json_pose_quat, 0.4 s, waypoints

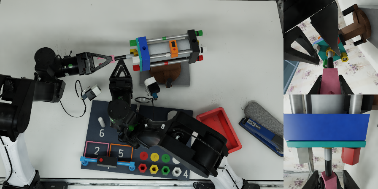R 375 36 148, 100 2 0, 0 -1 -100, 38. L 398 80 151, 19 -98 3, 45 5 -89, 24. Camera -23 -23 990, 34 0 -94, 1 -100 1
{"right": {"position": [0.375, 0.036, 0.148], "rotation": [0.501, -0.506, 0.492, -0.500], "gripper": 0.038}, "left": {"position": [0.398, 0.080, 0.151], "rotation": [0.230, 0.096, 0.688, -0.681], "gripper": 0.024}}

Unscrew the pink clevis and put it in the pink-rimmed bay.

{"right": {"position": [0.402, 0.035, 0.152], "rotation": [0.497, -0.510, 0.488, -0.505], "gripper": 0.037}, "left": {"gripper": 0.000}}
